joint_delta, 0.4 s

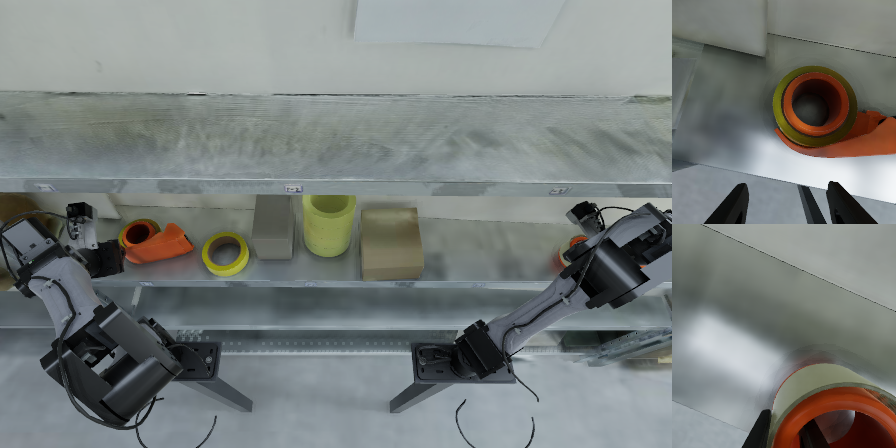R joints -62 112 77 -53 -25 -84, 240 -594 57, 40 17 -90, 39 -92 -1, 20. L joints 48 55 33 -36 22 31, 200 449 109, 59 11 -80, 20 -98 0, 55. Camera -165 -22 869, 51 -2 -86, 0 -100 2

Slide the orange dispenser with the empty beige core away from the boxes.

R514521506520535513480 L462551520543466458501
